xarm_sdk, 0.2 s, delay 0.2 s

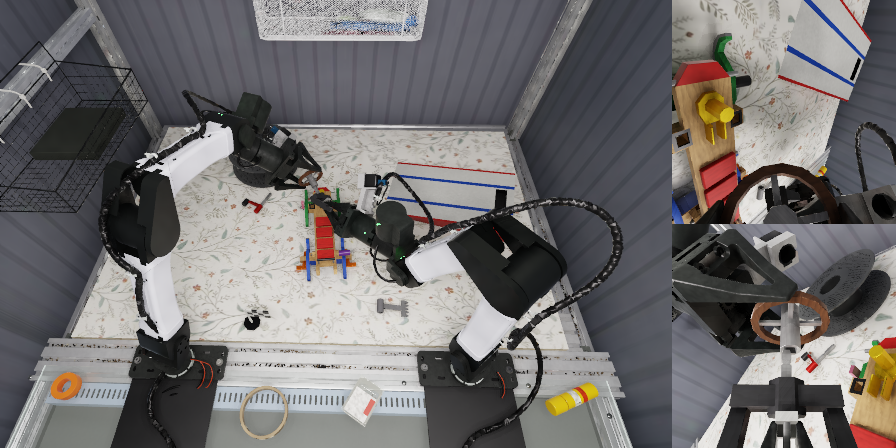R 311 -7 153, 62 78 -10, 49 -49 -72, 10. L 385 40 171, 4 -78 -63, 13 -62 78, 62. Camera -189 -47 818, 56 3 -83, 3 -100 -1
right.set_servo_cartesian([311.5, -7.0, 153.3, -98.0, -43.4, -33.2])
right.set_gripper_position(92)
left.set_servo_cartesian([385.2, 40.2, 171.1, 128.9, 4.4, 6.3])
left.set_gripper_position(571)

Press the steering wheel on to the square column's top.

right.set_servo_cartesian([311.4, -7.0, 153.1, -98.0, -43.4, -33.1])
right.set_gripper_position(0)
left.set_servo_cartesian([384.1, 41.5, 174.3, 128.9, 4.0, 6.3])
left.set_gripper_position(201)
